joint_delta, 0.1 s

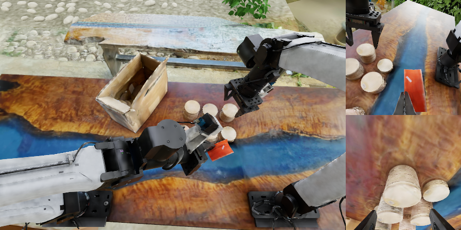R joints 17 104 77 -64 -11 85, 304 -185 78, -6 18 -98, -93 -36 -1, 71. L joints -69 79 38 13 5 -10, 138 -75 151, 25 -85 -46, -91 -36 18, 1. Camera 12 27 580, 46 0 -89, 0 -100 1

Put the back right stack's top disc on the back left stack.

R498510499500509498501 L500500500500500500499
